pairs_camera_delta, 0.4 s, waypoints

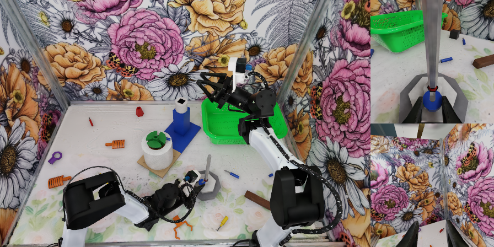R 52 -132 674, -89 -45 -5, 29 -66 69, 36. L 55 231 865, 75 -29 60, 63 59 -50, 25. Camera 876, 0 -65 -76

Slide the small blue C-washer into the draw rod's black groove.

R: position x=+0 y=+0 z=+0 rotation rx=-0.1 ry=+0.1 rz=+0.0 grip=+1 | L: position x=+0 y=-2 z=-2 rotation rx=+0.2 ry=+0.5 rz=-0.4 grip=-25
